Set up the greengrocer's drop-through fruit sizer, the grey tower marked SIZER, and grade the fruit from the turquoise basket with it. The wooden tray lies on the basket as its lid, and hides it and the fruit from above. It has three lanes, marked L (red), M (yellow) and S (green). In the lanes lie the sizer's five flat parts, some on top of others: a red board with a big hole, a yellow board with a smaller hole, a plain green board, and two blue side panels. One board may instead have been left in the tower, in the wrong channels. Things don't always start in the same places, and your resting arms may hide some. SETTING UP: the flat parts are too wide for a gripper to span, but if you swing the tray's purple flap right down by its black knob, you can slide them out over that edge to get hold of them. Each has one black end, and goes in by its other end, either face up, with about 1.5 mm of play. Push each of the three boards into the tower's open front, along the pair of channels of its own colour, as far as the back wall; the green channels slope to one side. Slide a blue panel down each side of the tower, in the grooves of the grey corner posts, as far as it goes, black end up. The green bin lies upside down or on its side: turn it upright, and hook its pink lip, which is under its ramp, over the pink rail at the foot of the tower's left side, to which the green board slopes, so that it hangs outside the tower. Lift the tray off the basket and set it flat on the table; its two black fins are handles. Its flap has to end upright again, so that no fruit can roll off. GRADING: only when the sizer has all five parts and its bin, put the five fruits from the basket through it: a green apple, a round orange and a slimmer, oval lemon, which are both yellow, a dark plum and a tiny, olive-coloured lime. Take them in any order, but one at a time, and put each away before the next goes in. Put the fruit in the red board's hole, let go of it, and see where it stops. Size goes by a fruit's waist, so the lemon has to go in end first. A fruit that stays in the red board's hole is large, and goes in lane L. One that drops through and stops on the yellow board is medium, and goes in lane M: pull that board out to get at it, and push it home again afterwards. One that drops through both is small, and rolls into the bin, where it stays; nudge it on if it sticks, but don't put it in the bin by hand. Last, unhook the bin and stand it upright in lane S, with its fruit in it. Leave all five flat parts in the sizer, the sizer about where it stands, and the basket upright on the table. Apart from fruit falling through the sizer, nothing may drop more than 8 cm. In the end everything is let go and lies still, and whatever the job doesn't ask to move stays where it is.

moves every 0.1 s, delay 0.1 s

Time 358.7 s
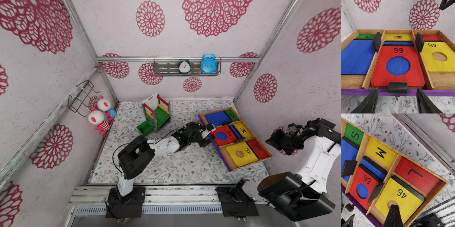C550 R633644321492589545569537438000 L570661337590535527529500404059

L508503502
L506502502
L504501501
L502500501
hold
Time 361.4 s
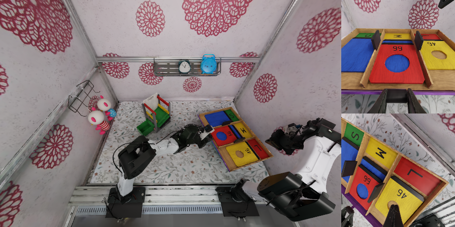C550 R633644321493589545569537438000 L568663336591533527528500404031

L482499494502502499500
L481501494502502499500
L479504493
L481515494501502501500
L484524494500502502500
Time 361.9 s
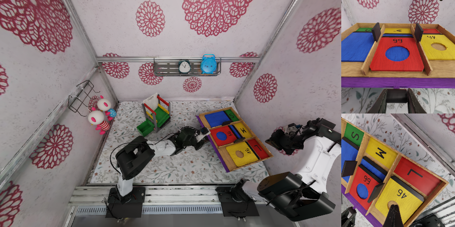C550 R633644321493589545569537438000 L564668335590534527528500404031

L487524496500502501500
L491527496
L493531496
L501525499501501500500
L508517502502501499500
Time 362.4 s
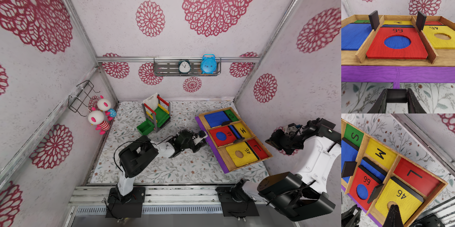C550 R633644321493589545569537438000 L562676334590534527528500404031

L512515503501500499500
L515514504
L515511504500500499500
L513508504500500500500
L510507504
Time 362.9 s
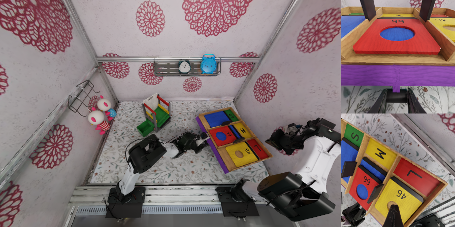C550 R633644321493589545569537438000 L567683336590535526528500404031

L506504502
L505502502
L506501501
L508501501
L508500502
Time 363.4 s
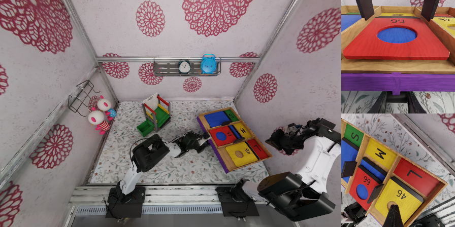C550 R633644321493589545569537438000 L571684337590534526528500404031

L507500502
L505500502
L503500501
hold
hold
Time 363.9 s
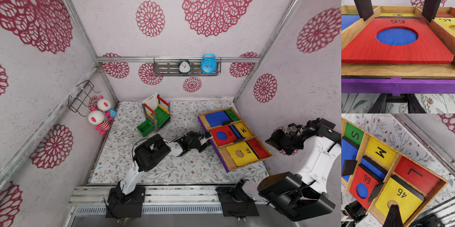C550 R633644321493589545569537438000 L573684338590535526528500404031

hold
R501511501 L500499500500500500529
R502522503 L500499500500500500529
R503535504 L500499500500500500518
R505537506503500499500
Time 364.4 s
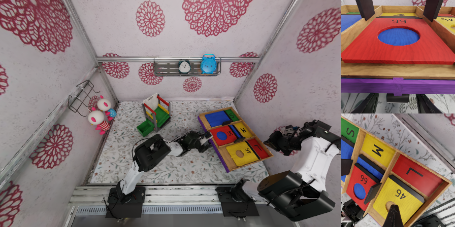C550 R633650321490590543568538437000 L573684338590535527529500404058

R507530507504500497500
R508529508505500496500
R508530509506499495500
R506532507505499496500
R506518507505499496500 L490492496
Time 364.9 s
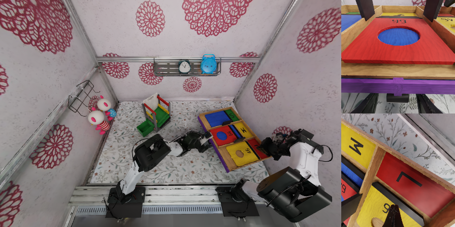C550 R633667321488590542567538437000 L573684338590535527529500404059

R507503508505499495500 L480484493
R506496507504499495500 L473478487504500501500
R503497504503499497500 L471468482510501501500
R500498503 L481469482517501502500
R500498502 L489478482523501504500
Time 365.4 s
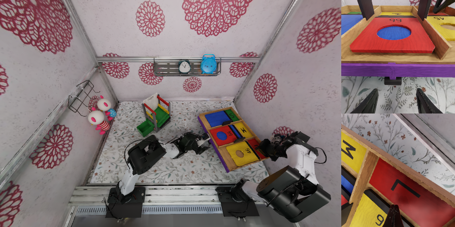C550 R634670322491589545568538438000 L566681334589536528529502404059

R499498501 L496488482526500506500
R499498501 L496493481527500507500
R499498501 L495488484529499507500
L495482487530498505500
L496478488531498504500
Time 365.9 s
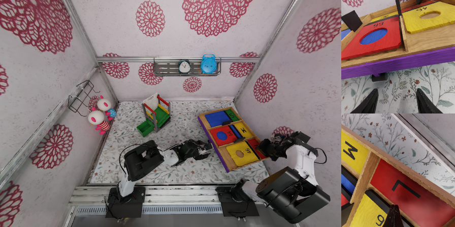C550 R634670322492588546569538438000 L566681325587537534524530407059

L496479488531498504500
L495481488530498504480
L494481489530498504480
L494480488530498504489
L494479488530497504500
